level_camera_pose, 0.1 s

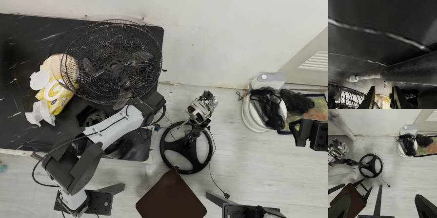R 383 508 109, 1 88 47, 100 2 -6, 92. L -146 800 219, -42 86 28, -38 11 -92, 29. Camera 820, 0 95 30, 100 0 0
R596627277501588547600502494092 L464700305458586528462511408029

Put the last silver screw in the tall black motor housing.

L462701305458586527463511408029
